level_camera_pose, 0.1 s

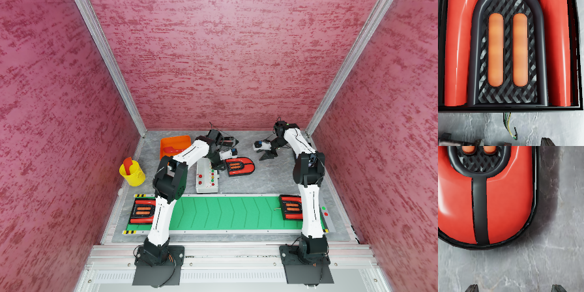R 244 819 609, -58 82 -2, -16 -9 98, 50. L 29 818 536, 42 90 9, 21 -1 -98, 40. Camera 892, 1 77 64, 100 -1 0
R561705402442582498484491598050 L507704384542590509521499402040

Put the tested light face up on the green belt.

R559705396438577487479500598050 L507704384543590509521500402040
